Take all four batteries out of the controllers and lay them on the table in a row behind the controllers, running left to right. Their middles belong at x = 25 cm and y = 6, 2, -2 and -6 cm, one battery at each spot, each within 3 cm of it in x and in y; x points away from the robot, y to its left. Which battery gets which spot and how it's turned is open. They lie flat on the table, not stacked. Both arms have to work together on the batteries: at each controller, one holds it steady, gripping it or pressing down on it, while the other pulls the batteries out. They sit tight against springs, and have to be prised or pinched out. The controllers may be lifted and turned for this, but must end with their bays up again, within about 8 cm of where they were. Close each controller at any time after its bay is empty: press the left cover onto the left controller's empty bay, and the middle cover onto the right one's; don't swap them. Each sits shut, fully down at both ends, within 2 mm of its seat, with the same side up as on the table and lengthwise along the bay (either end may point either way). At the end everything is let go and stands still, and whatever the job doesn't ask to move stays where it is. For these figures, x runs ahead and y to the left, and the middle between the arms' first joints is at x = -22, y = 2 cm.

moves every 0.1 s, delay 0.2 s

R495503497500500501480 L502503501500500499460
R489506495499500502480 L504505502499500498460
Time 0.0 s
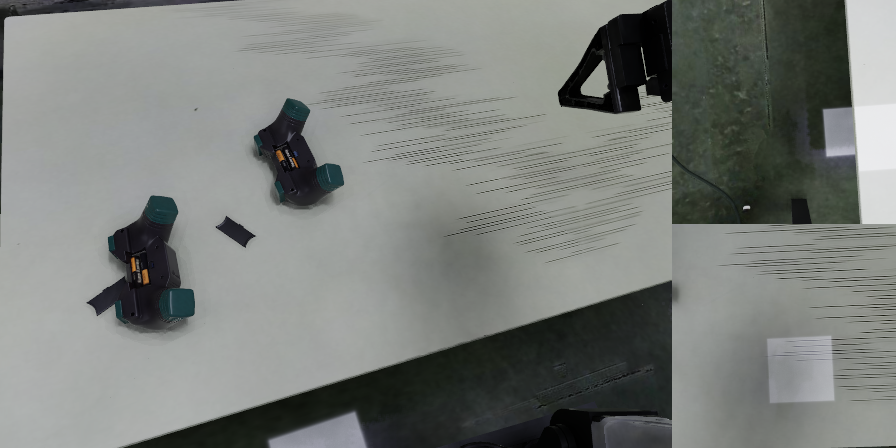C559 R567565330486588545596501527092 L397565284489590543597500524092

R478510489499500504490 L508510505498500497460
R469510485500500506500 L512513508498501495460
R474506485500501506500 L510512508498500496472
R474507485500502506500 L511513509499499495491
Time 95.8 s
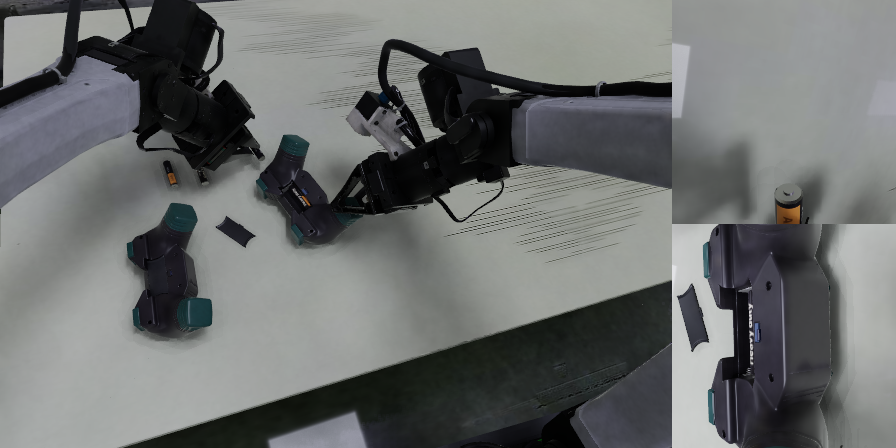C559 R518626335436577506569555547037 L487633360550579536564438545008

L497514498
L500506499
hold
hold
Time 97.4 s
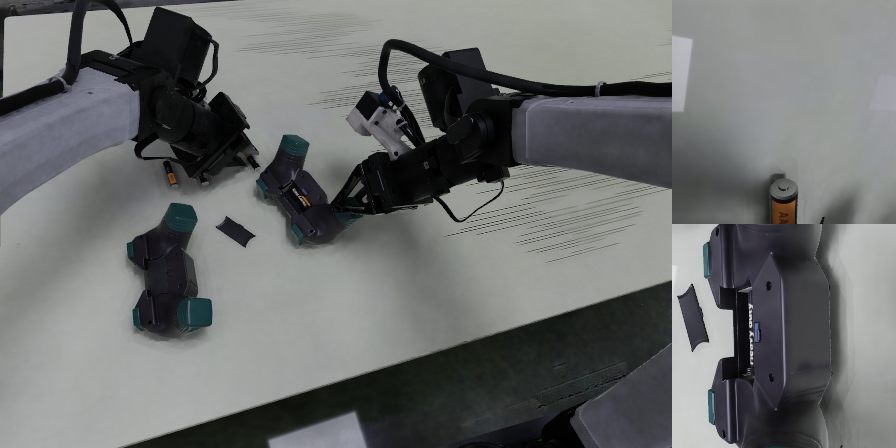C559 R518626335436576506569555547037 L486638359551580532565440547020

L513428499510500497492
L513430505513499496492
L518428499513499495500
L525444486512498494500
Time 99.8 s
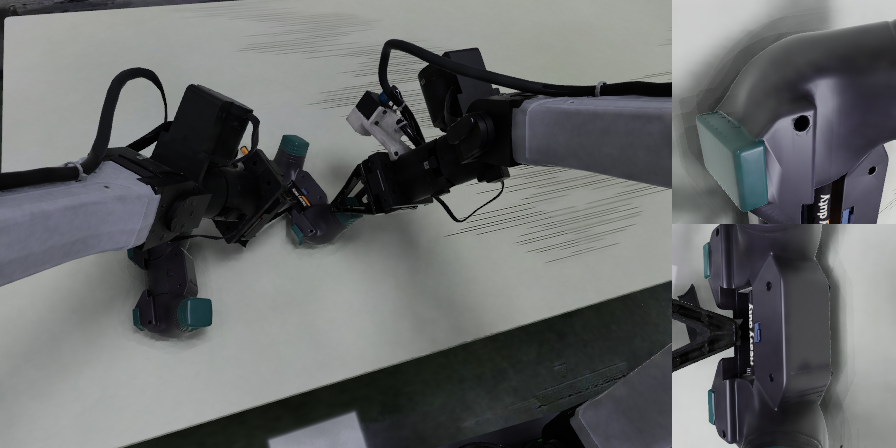C559 R518626335436576506569555547037 L501633339557571542557429541013

L505478502504499497500
L505478502504499497500
L505478502504499497500
L505478502504499497500
L504481503504499498500
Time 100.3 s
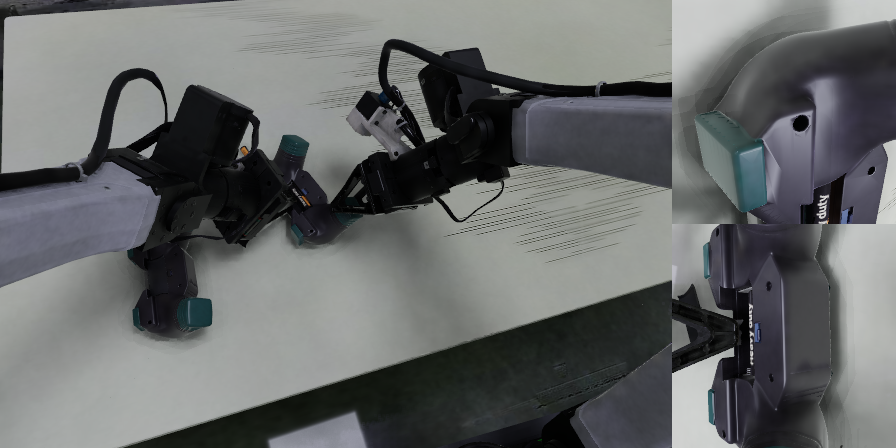C559 R518626335436576506569555547037 L501633339557570542557429541013

L502487502
L500496501
hold
hold
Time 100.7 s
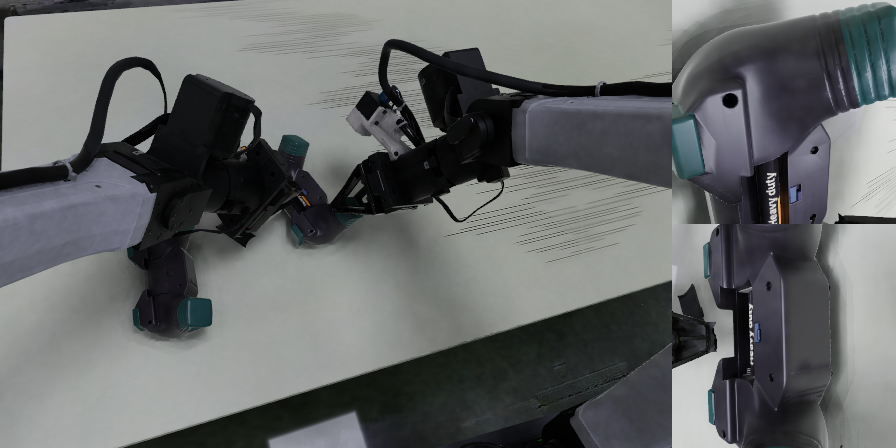C559 R518626335436576505569555547037 L502628339558567545555426539013

hold
L500506502499499499500
L501512503
L501517502
L501523500496500500500
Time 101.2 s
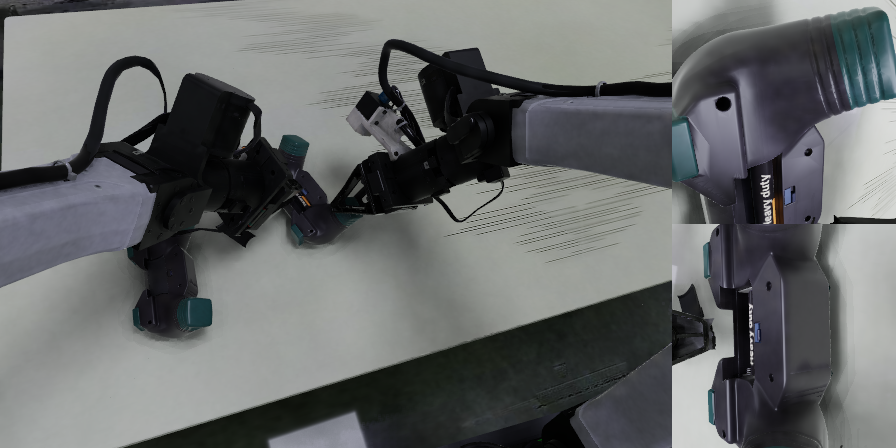C559 R518626335436576505569555547037 L502627340559566546554425538013

L500526498495500501500
L499528498495500501500
L500530498495500502500
L499530497494500502500
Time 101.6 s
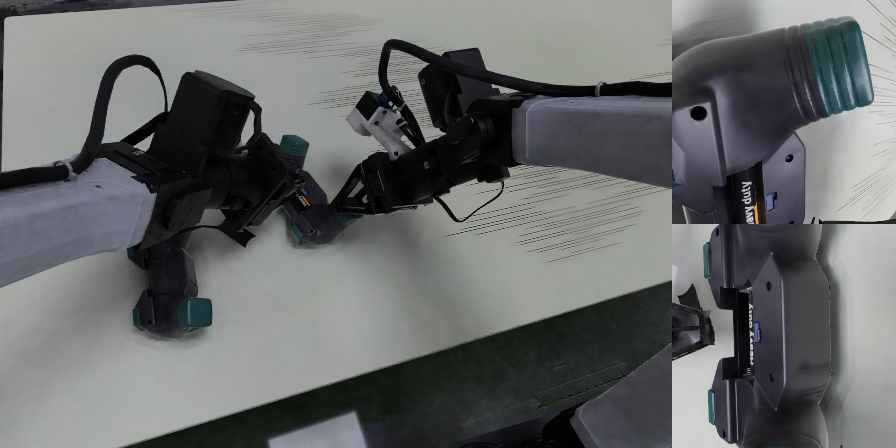C559 R518626335436576505569555547037 L503626341560564548552423537013

L499529496494501502500
L499526497495501502500
L499525497495501502500
L499525497495501502500
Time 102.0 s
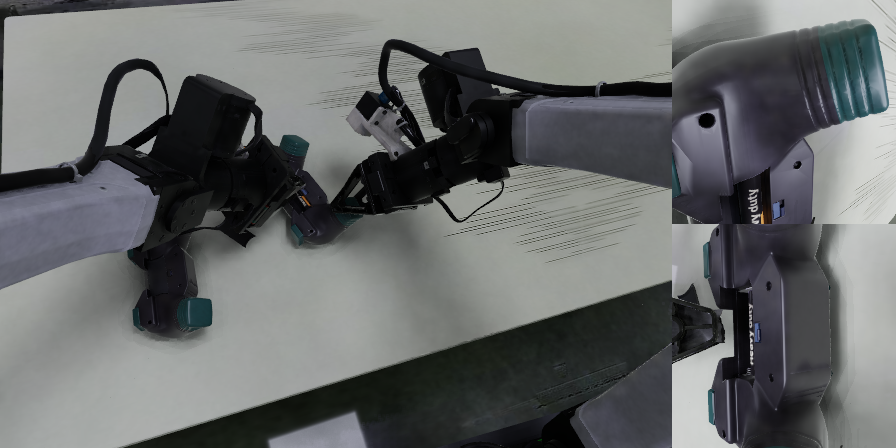C559 R518626335436576505569555547037 L503627341560564548552424538013

L499524497495501502500
L500519498496501501500
L501509500
L502501502501500499500
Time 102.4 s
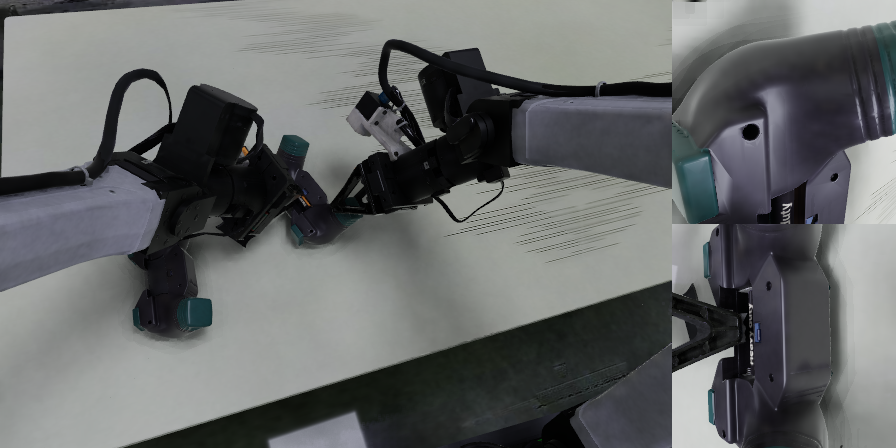C559 R518626335436576505569555547037 L503632340558567546554426540013

L503500503501500498500
L504500504502501497500
L505501504501501496500
L506502503501501496500
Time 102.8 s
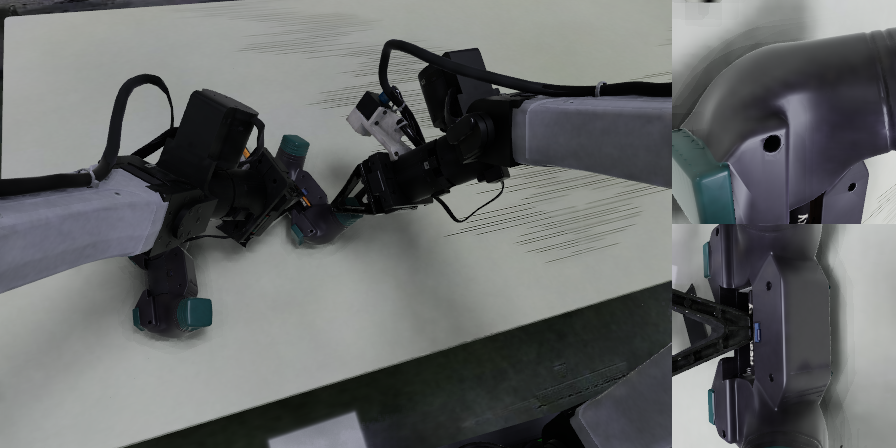C559 R518626335436576505569555547037 L503633341559566546553425540013

L505502503501501496500
L504502502
L502502500
R498499499 L502502499
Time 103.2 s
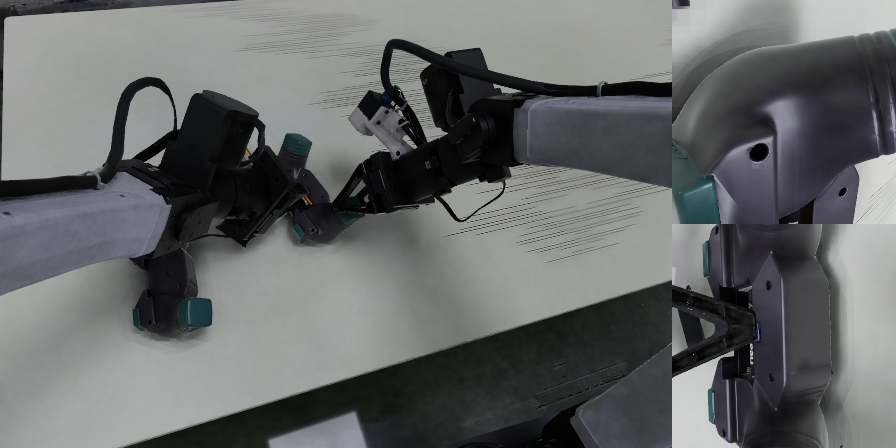C559 R519626335436577506570555546037 L504633342561564547551423537013

R498499499 L502502499
R498499499 L502502499
R498499499 L502502499
R498499499 L501502499
R498499499 L501502499
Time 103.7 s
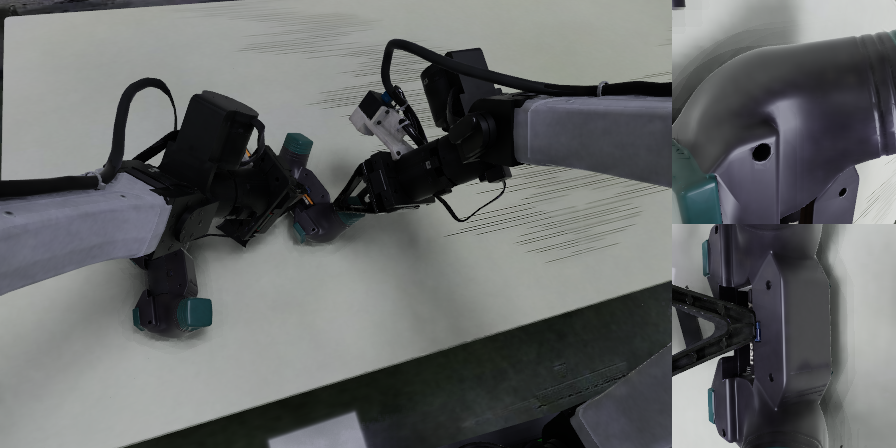C559 R519627336436577506570555546037 L505633342562563547551422537013

R498499499 L501502499
R498499499 L501502499
R498499499 L501502499
R498499499 L501502499
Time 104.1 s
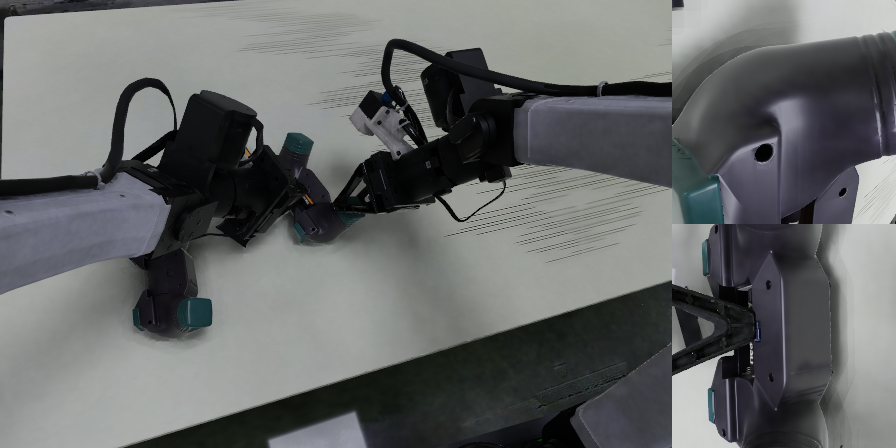C559 R519627336436577506570555546037 L505633343562563547550422537013

R499499499 L501502499
R499499499 L501502499499500501488
R499499499 L500502499499500501488
R498499499 L501501499500500500493
R498499499 L501501499500500500493
R499499499 L501501499500500501493
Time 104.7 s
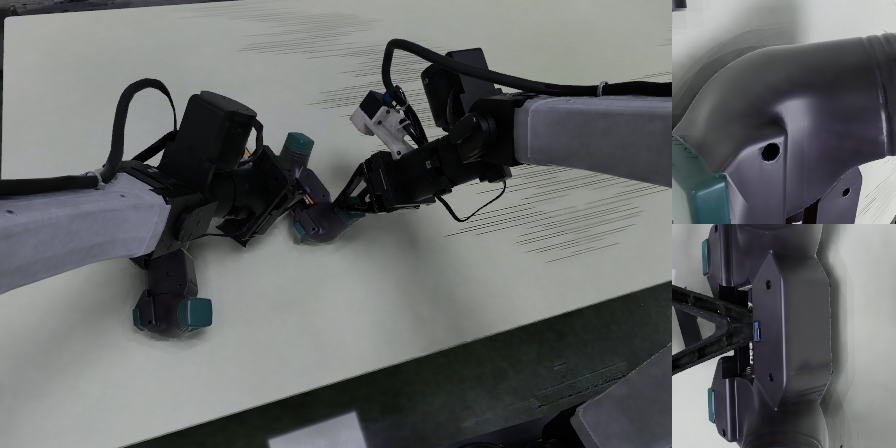C559 R519627336436577506570555545037 L505633343562563547550422538008

hold
R498499499
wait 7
L500496500
L500492500500499500493
R499500499 L498485499
R500501499 L497479498500499501493
R500502499500500499500 L497478499
R502503499 L499479501
R505504501 L500480502503499499493
R505505501 L500480502503499498493
R506505500499502498500 L500480502503500498493
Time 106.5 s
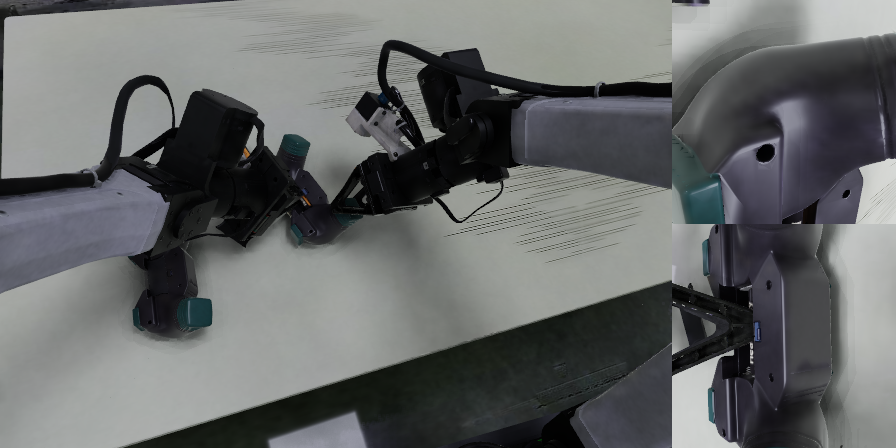C559 R518627335436577506570555547037 L504633342560565546552424540008

R506506500499502498500 L500480501503500498493
R505505501 L500481502503500498493
R506504501 L501481502503500498493
R506503502499502499500 L500478503503501498493
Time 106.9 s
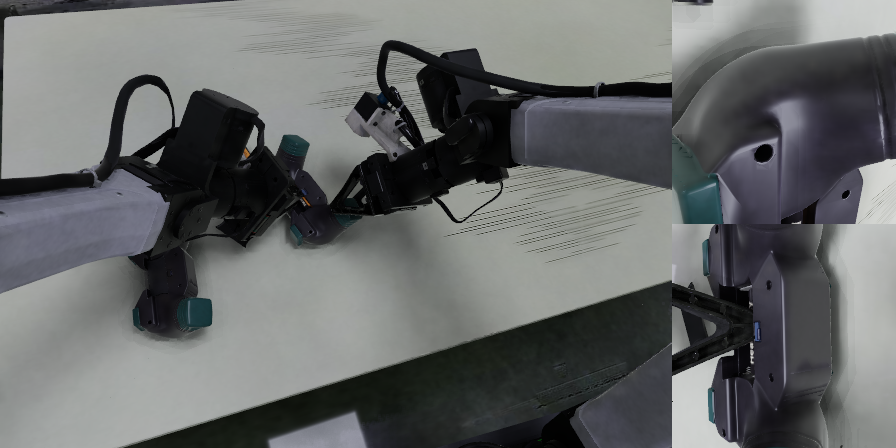C559 R518627335436577505569555547037 L503633341559566546552425540008

R505502503 L499474504503501498493
R505501504500503500500 L496464507503503499493
R506500506500504499500 L493454511502504500493
R508501508500505499500 L484448520503508501493
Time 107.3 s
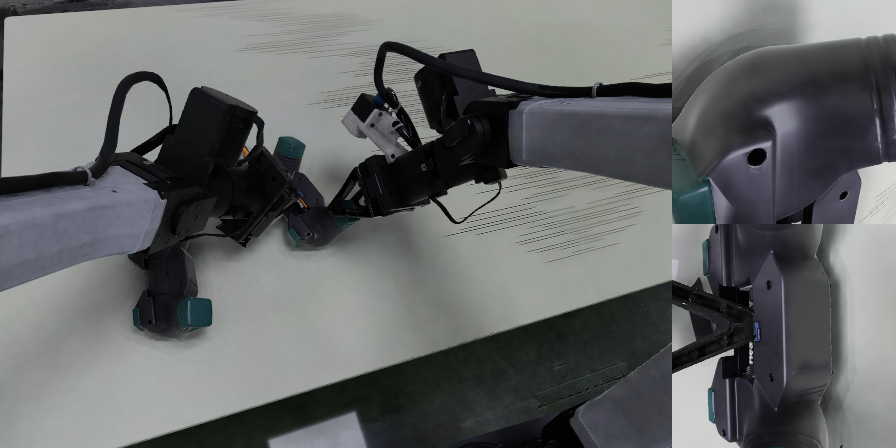C559 R517626334435576504567555549037 L502633340558568545553427543008

R511502510501506497500 L477445528505511501493
R511502511501507497500 L479453528507510500493
R512502511500507497500 L468473529505510502493
R513502511500507497500 L463491526501511505493
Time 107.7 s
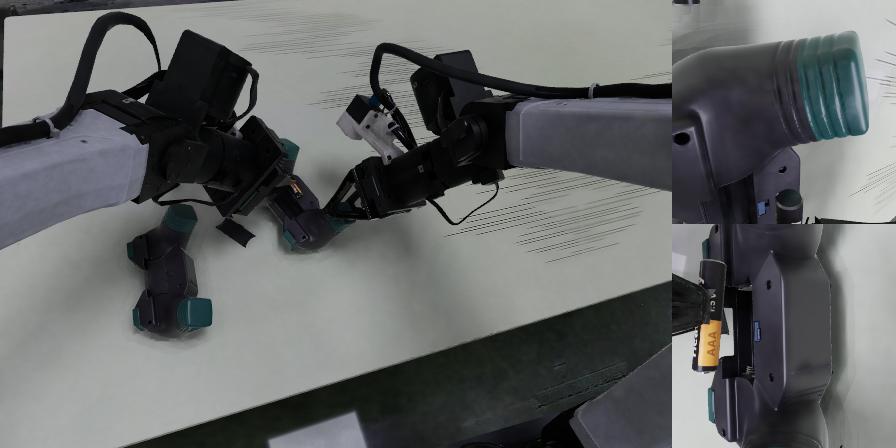C559 R516626332434575502565557550037 L499622341558573537559432544008

R513502512501507497500 L462501528500511506493
R511502511500507497500 L461523528499510507493
R510502509500506498500 L462540525498510507493
R508501507500505498500 L469540520498509505493
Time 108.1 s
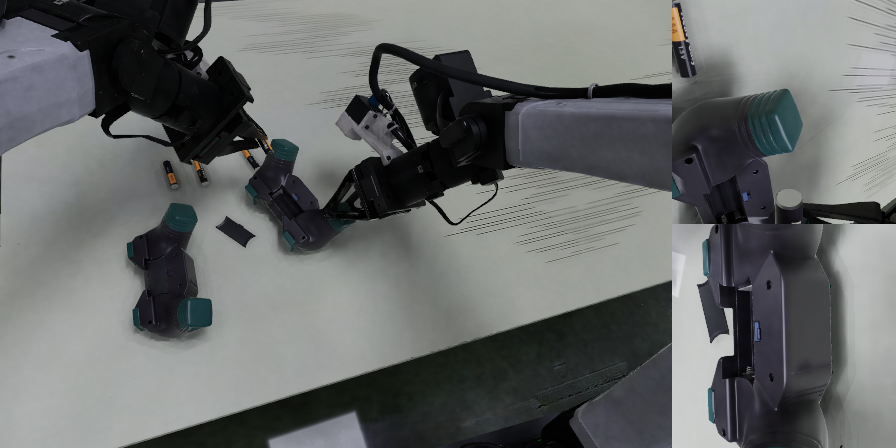C559 R516626333434575502566556550037 L489612348558575531565434539008

R505501504 L475542517499507503493
R502500502 L481540514501505502493
L485540511501503501493
L486538509
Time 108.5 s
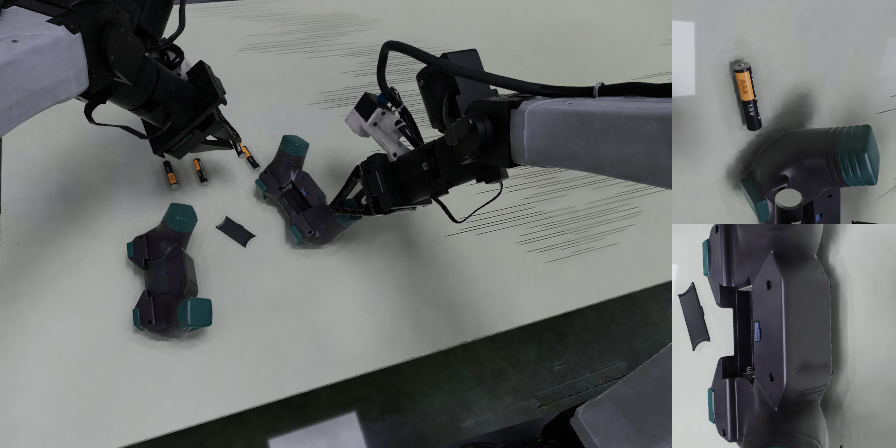C559 R518627335436577505569555547037 L482621352556579525570439536008

L484542504496501502493
L484545502495500502493
L484544502495500502493
L485541501496500501493
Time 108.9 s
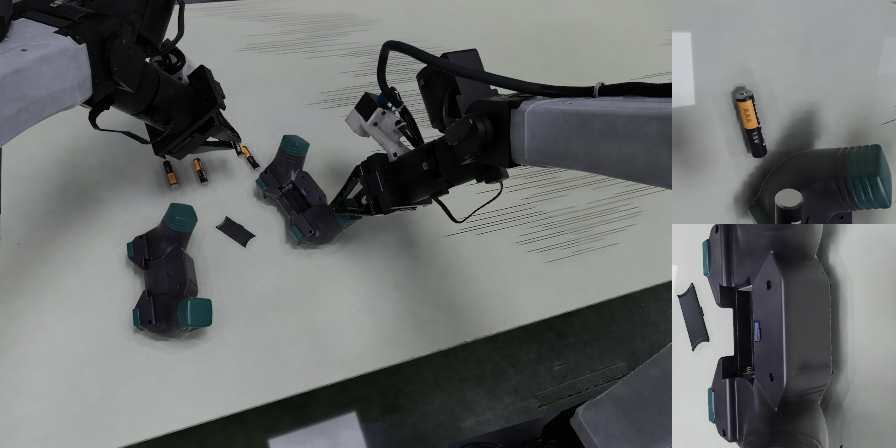C559 R518627335436577505569555546037 L482624355557578527571437531008

L485539501496500501493
L485538500495500501493
L485538500495500501493
L486539500496499501493
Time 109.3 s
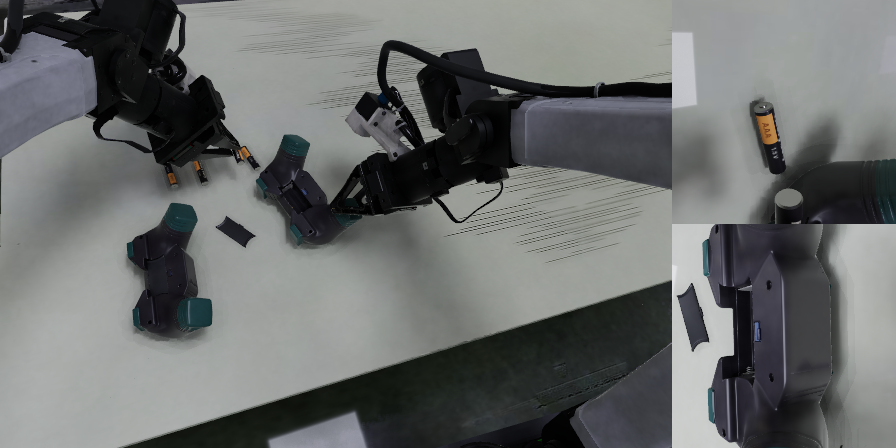C559 R518627335436577505569555546037 L481628355557578527571437531008

L486537500496499501493
L486535498495499502493
L486530500495499501493
L486530500495499501493
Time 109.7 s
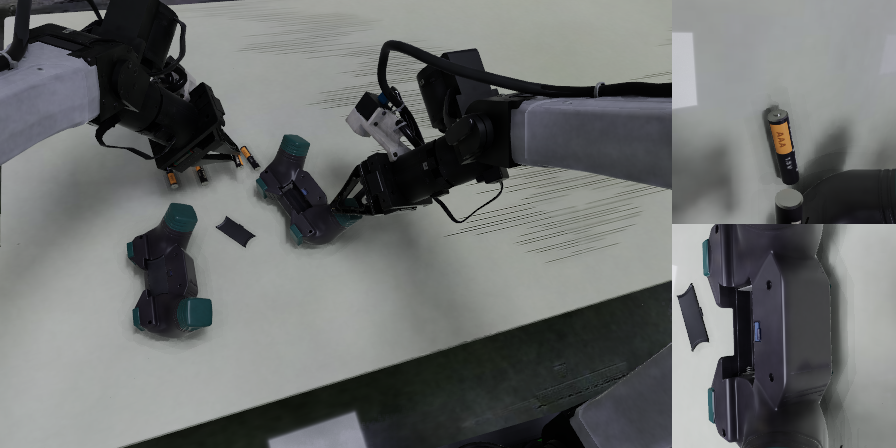C559 R518627335436577505569555546037 L481631355557578527571437531008

L486530500495499501493
L486530500495499501493
L488525500496500501493
L493513500
L498503500
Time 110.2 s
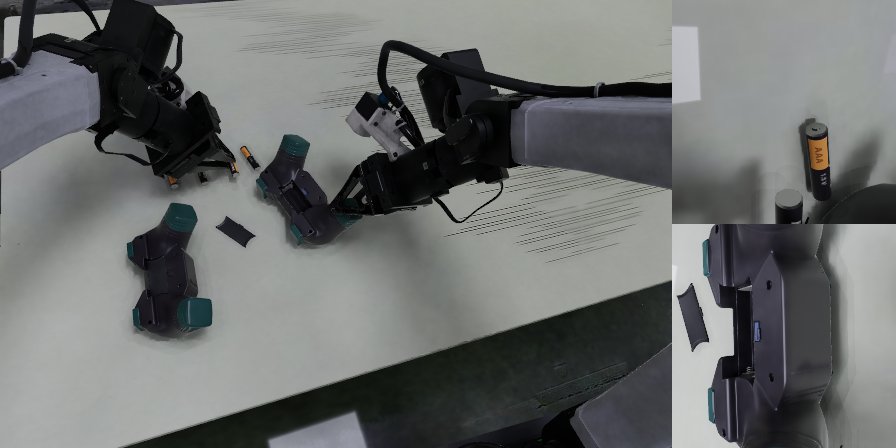C559 R518627335436577505569555546037 L479636355556579525571439534008

L501498500
hold
hold
hold
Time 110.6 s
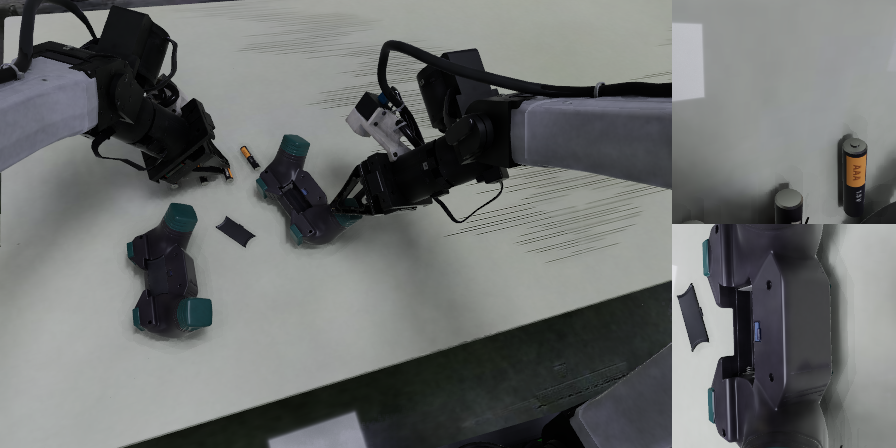C559 R518627335436577505569555546037 L477638355556579524572439534008

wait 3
L501498501
L501499501
L501498501501499500514
L501499501501499500513
L501499501501499500510
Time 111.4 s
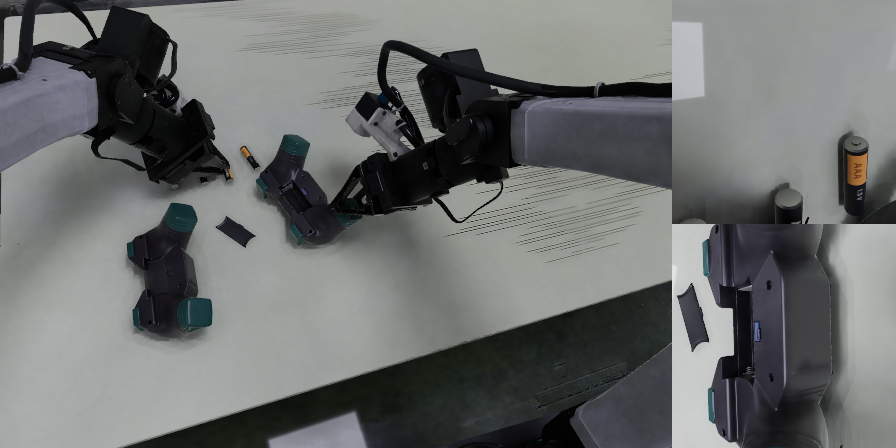C559 R518627335436577505569555546037 L477639355556579523572439534009

hold
hold
L498501500
L498496499
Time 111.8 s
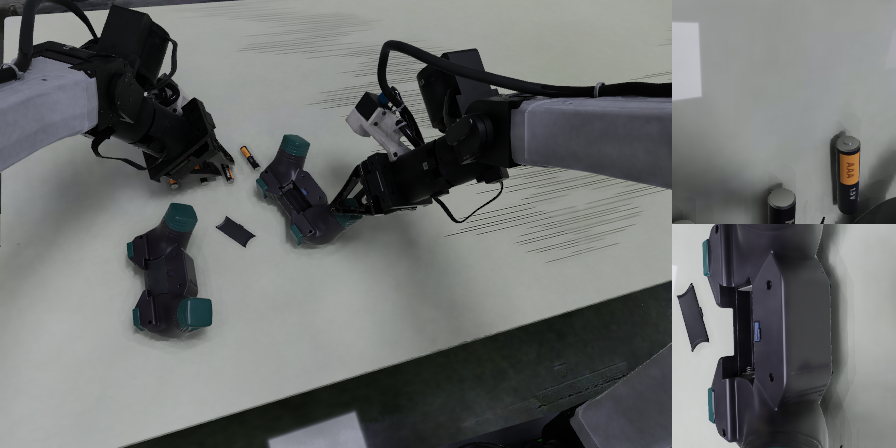C559 R518627335436577505569555546037 L478638355557579524571438533020

L497491497
L497478496
L497466494
L500448494501499502513
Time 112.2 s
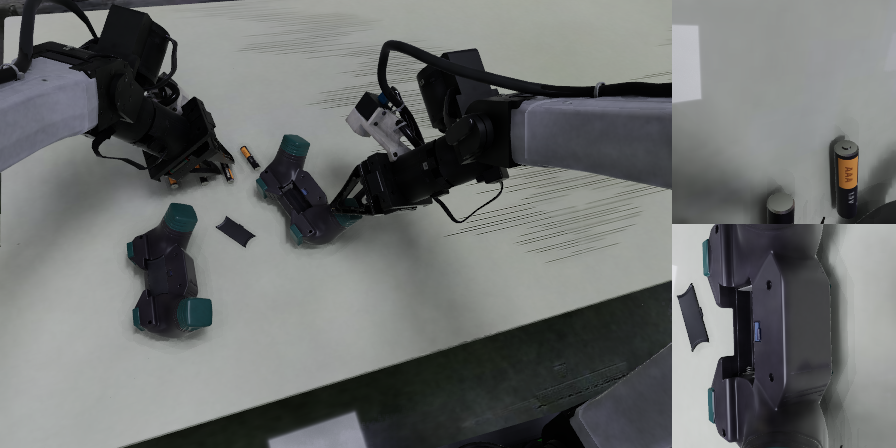C559 R518627335436577505569555546037 L478638355557579524571438533020

L503432498504498502513
L506425500507495505506
L510425498508493507500
L513442490506490511500
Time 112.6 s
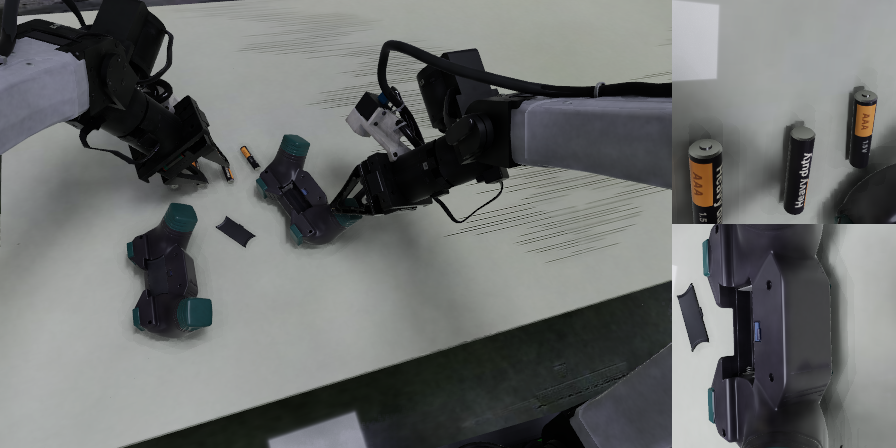C559 R518627335436577505569555546037 L475632350552583518573445540033

L513459485504487514500
L509474480502483516500
L504485475500481519500
L500492474499479520500
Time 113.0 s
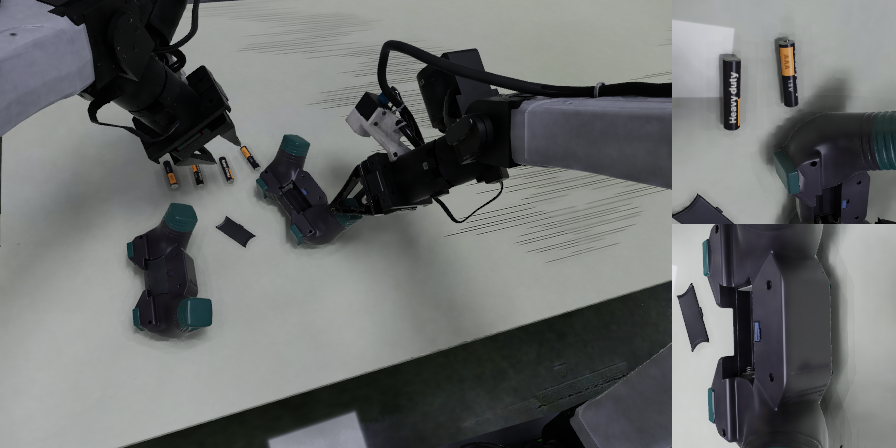C559 R518627335436577505569555546037 L481618346541588525576452544033

L499493477499479520500
L497495481500479520500
L497496487502479520500
L498499495503479520500
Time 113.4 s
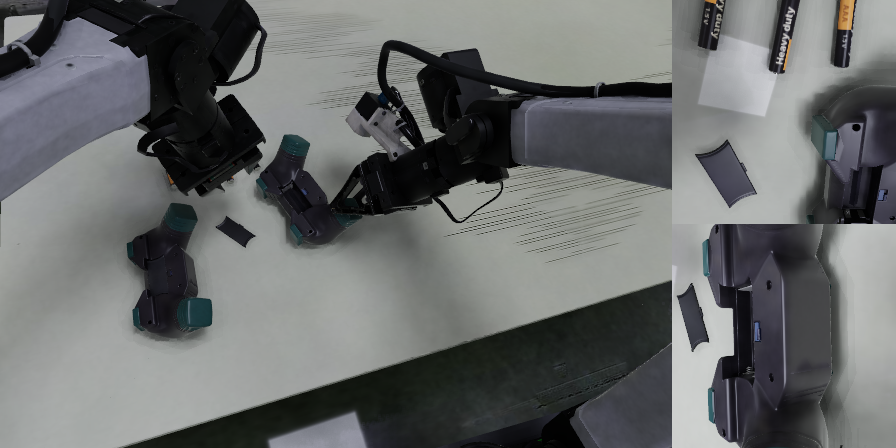C559 R518627335436577505569555546037 L483620336517596524576472558033

L499507501503479520500
L497513504502484515500
L496516504502486512500
L496511504503488510500
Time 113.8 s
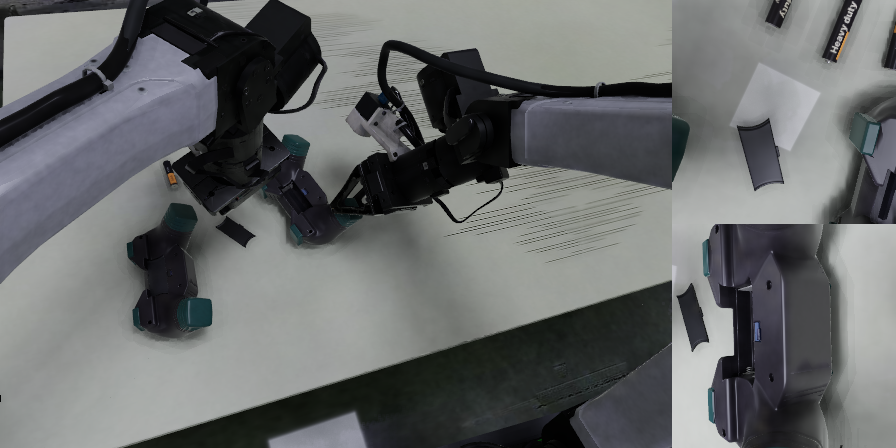C559 R518627335436577505570555546037 L484621331494597524569487571033

L499508503503490509500
L501506502502493507500
L501507502502495506500
L501507503502496505500
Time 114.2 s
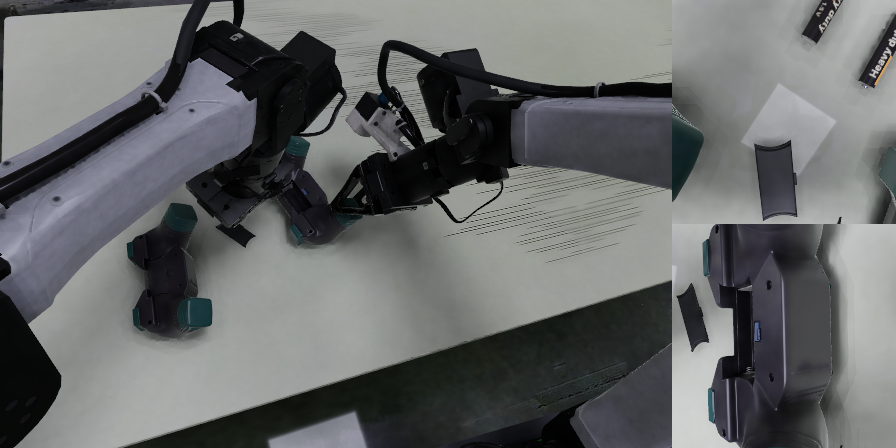C559 R518626335436577505570555546037 L483625331482596522562494579033

L500507502502497505500
L501507501501497504500
L501506500501498503500
L501506501
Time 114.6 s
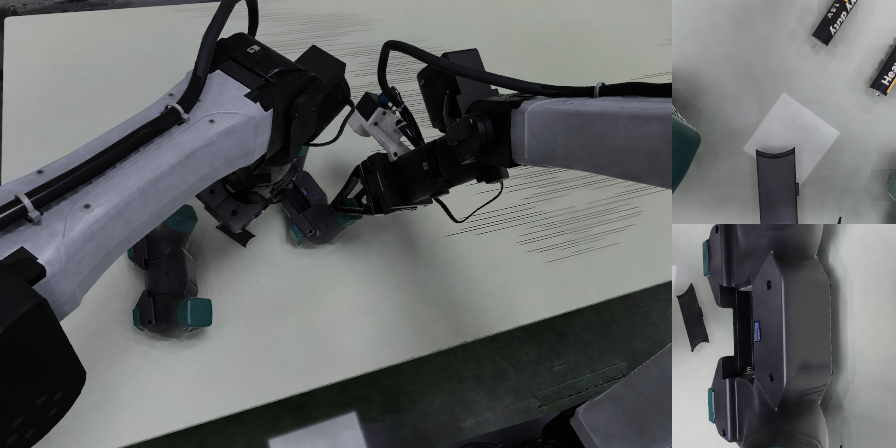C559 R518626335436577505570555546037 L484628331477595522559496581033

L500505501
L500505499
L500505499
L500505499
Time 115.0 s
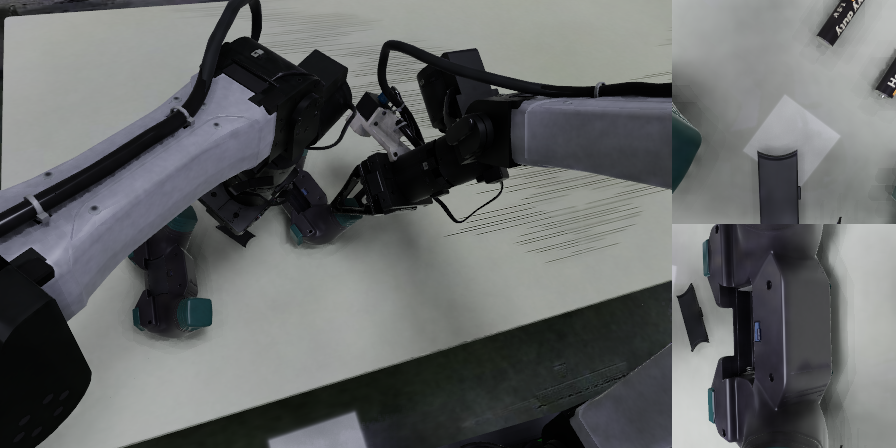C559 R518626335436577505570555546037 L484628331476595521557496582033

L500505499
L500505499
L500505499
L499505499
L499503500
hold
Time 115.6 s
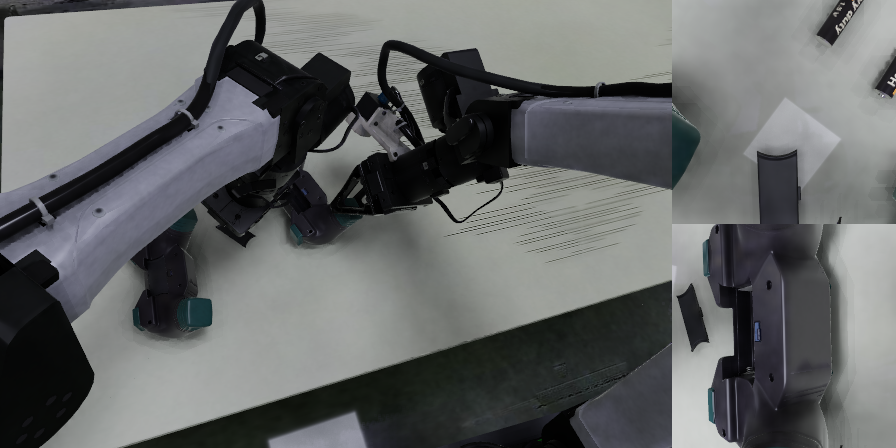C559 R518626335436577505570555546037 L484629331475594522558496582033

hold
hold
hold
hold
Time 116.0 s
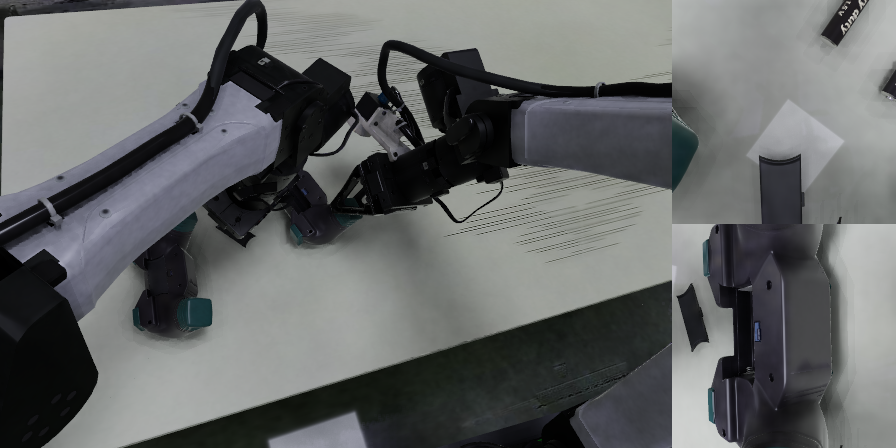C559 R518626335436577505570555546037 L483630331474594521558497582033

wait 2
L501498501
L501498501
hold
L502507499499499499500
L503514497497498499500
L502515496496498499500
L503518497496498499500
L503515498498499499500
L503511499
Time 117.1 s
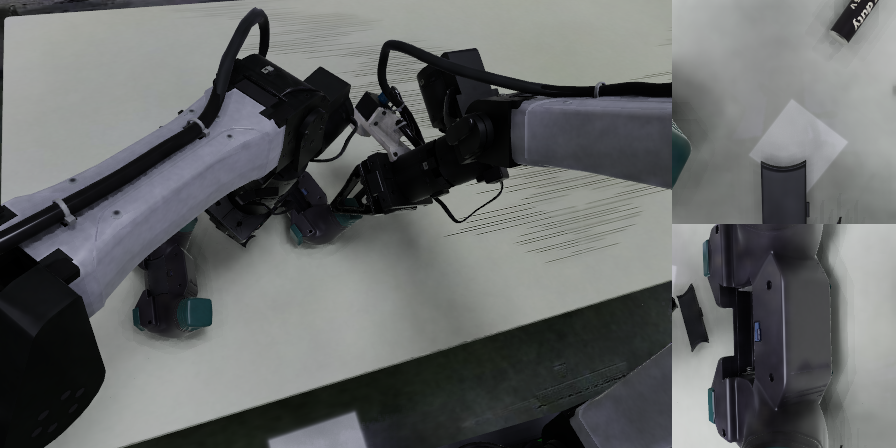C559 R518626335436577506570555546037 L483633331473594519556499583033

L502511497498499499500
L501514496497499500500
L501514496497499500500
L501513496497500500500
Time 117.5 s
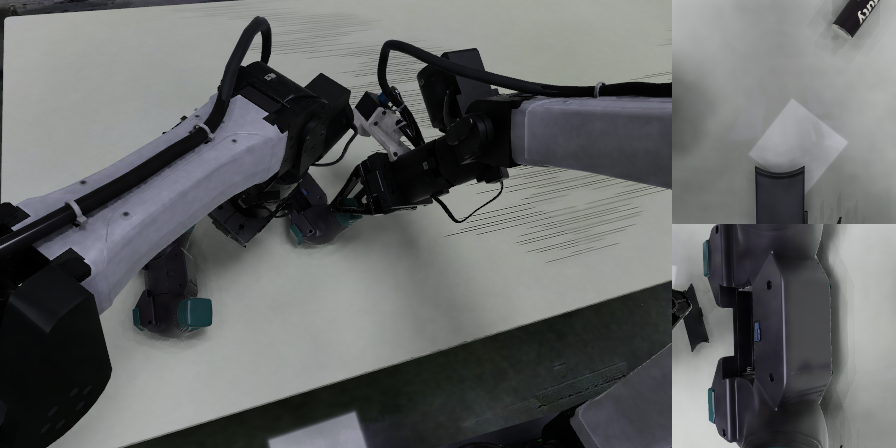C559 R518626335436577506570555546037 L484635331473594519556499583033

L502510497
L502510496497500499500
L502512494496500499500
L502513494496500499500
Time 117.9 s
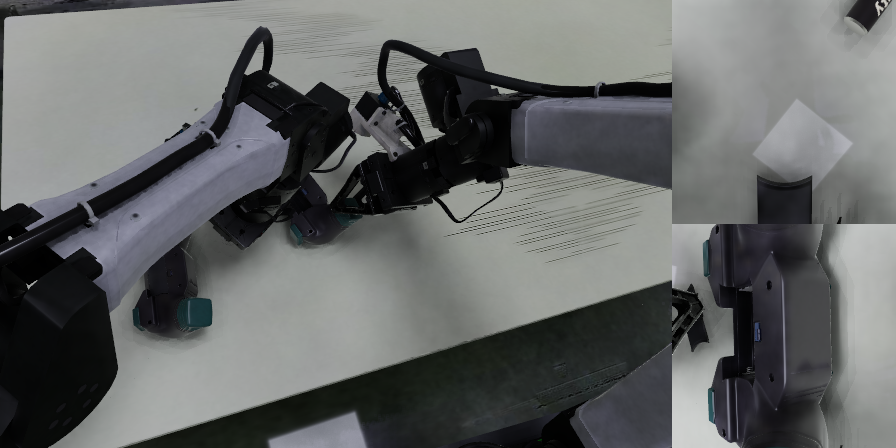C559 R518626335436577506570555546037 L483638331472594518555501583033

L502510495497500499500
L502508495497500499500
L502508495497500499500
L502508495497500499500
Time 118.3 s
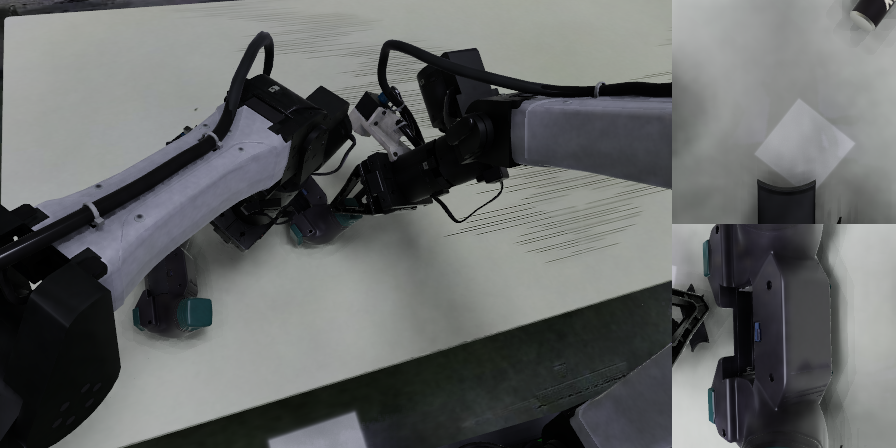C559 R518626335436577506570555546037 L483639331471594517555502583033

L502508495497500499500
L502508495497500499500
L502507495497500499500
L502507495497500499500
L501507496
L501507496
L501507496
L501506496
L501506496
L501507496
L501506496
L501506496
L501506496
L501506496
L501506496
L501506496498500499495
L501506496498500499495
L500506495497500500490
L500506495497501500490
L500506496497500500490
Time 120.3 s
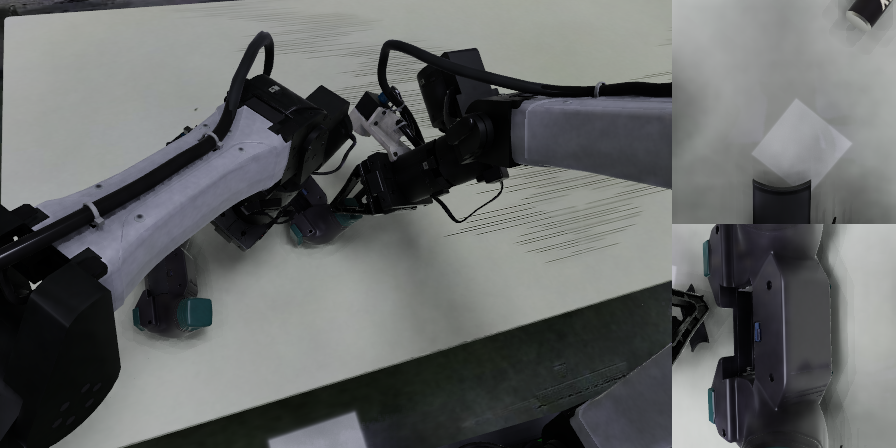C559 R518626335436577506570555546037 L484639331472594517555501584027

L500506496498500500490
L500506497498501500495
L500506496498500500495
L499499498499501500495
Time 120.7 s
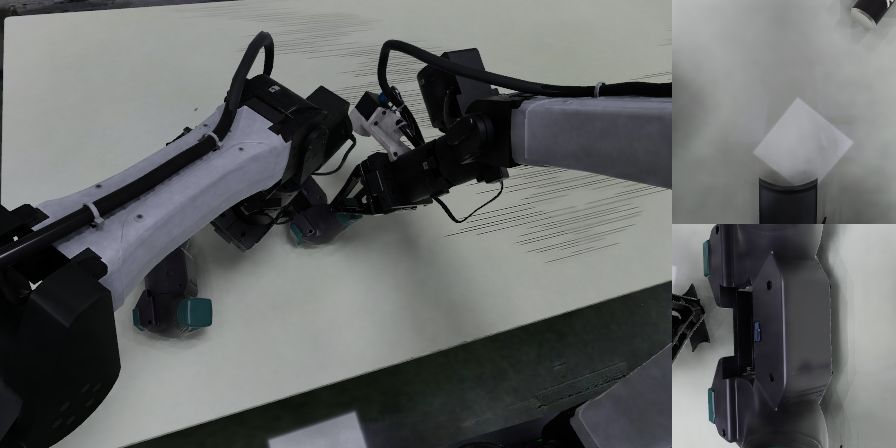C559 R518626335436577506570555546037 L484639331472594517555501584021

L499492500501501500505
L499486500
L499480500502502499500
L500480502503502499500
L500481502503502499500
L500481502503502499500
L500481502503502499500
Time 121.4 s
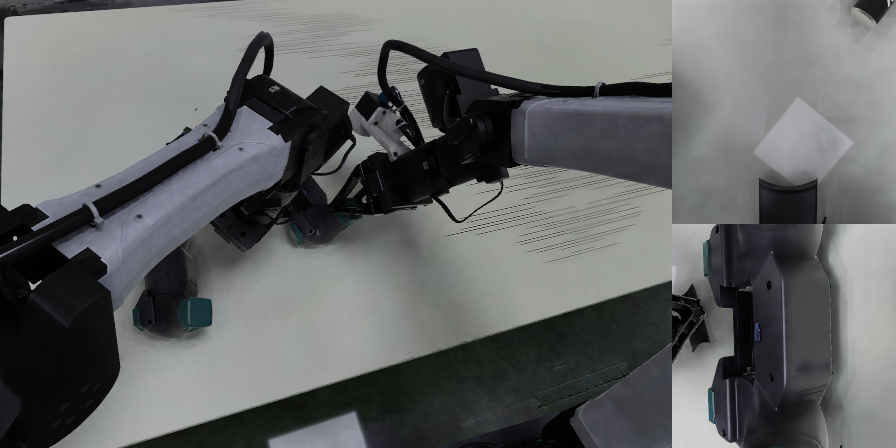C559 R518626335436577506570555546037 L484639330472594517555501584021

L500481502503501499500
L500481502503501499500
L500481502503501499500
L500482503503501499500
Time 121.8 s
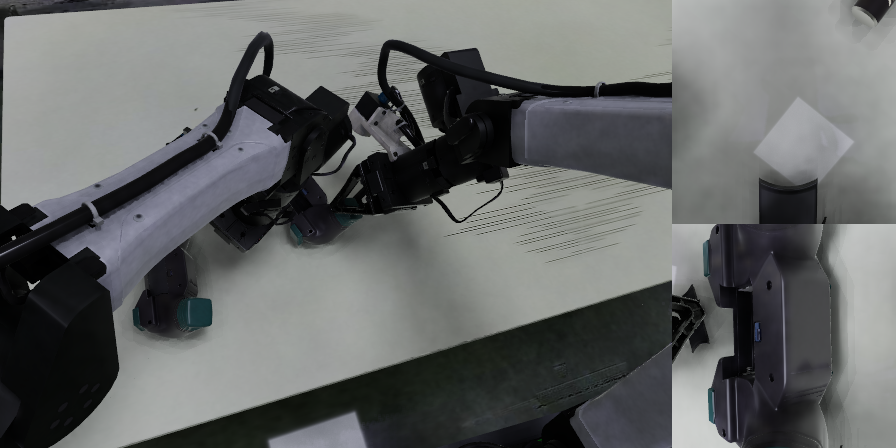C559 R518626335436577506570555546037 L484639330472595517555501583021

L500483504503501499500
L498483506504500500500
L498485507504500500500
L498489507504500501500
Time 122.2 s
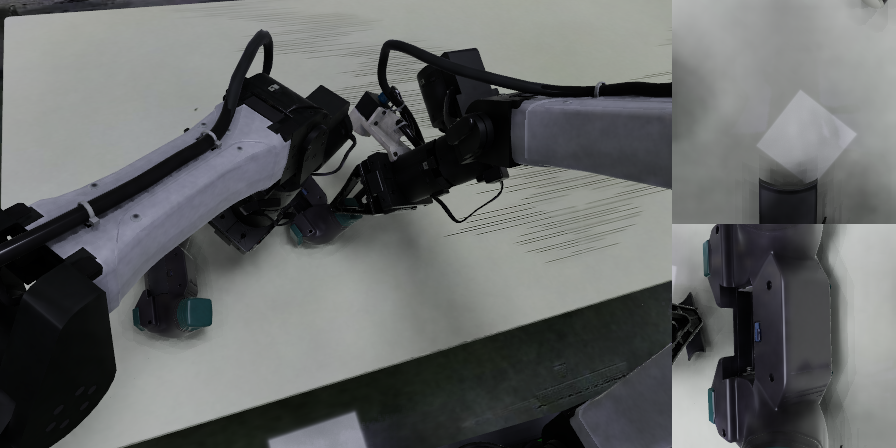C559 R518626335436577506570555546037 L484638329474595515556502583021

L498493506504500501500
L498495506503499501500
L498495505
L500498504
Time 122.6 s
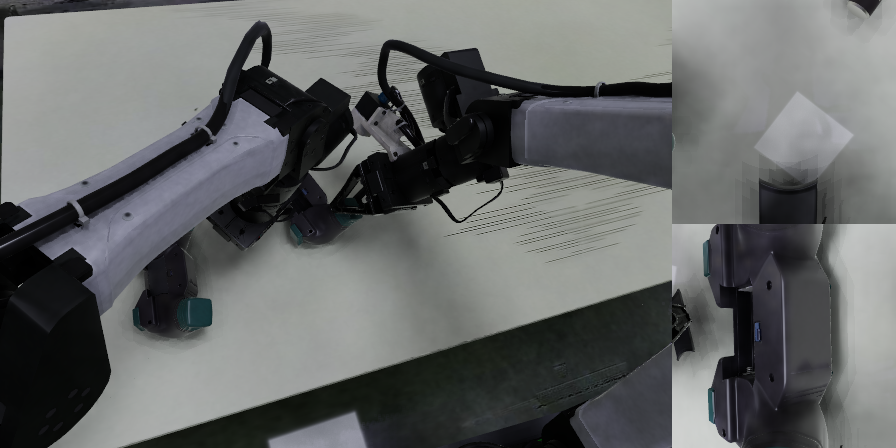C559 R518626335436577506570555546037 L484636329474595517556501583021

L499501502
L499502500
L499502500
L499503500
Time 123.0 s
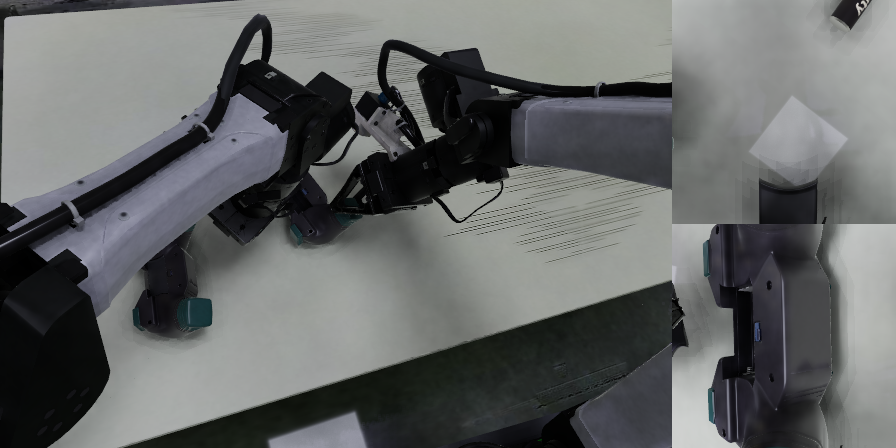C559 R518626335436577506570555546037 L484634331474595519556499583021

L500503500
L500503499
L500503499
L499504499
L500504499
